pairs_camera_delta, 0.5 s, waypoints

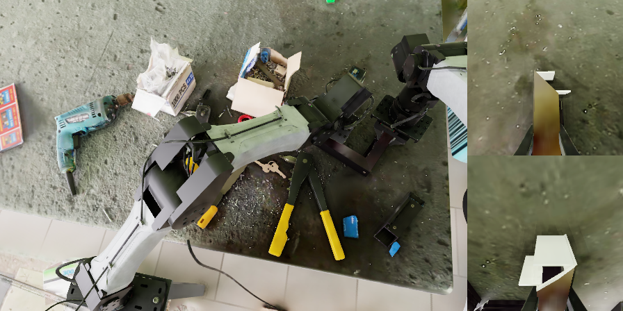R 342 -39 736, 5 45 89, 77 55 -32, 23. L 240 -93 768, 44 -19 88, 80 53 -29, 23. Camera 723, -10 -38 -92

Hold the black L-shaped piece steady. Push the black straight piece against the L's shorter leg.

R: position x=+1 y=+2 z=+5 rotation rx=+0.0 ry=+0.1 rz=+0.0 grip=-23 | L: position x=+5 y=+4 z=-2 rotation rx=-0.3 ry=+1.3 rz=+0.7 grip=-23
